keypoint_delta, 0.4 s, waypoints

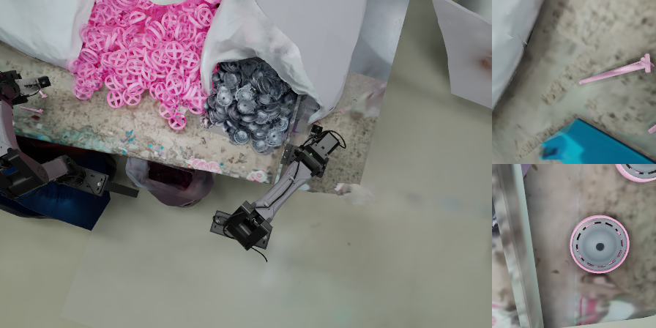R 205 1214 211, 7 98 20, 94 1 -34, 92. L -736 1192 461, -22 83 51, 17 55 -82, 28. Camera 1351, 1 99 16, 100 -1 0

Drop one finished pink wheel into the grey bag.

R527541504497502493499502499 L505498497510508479505510490
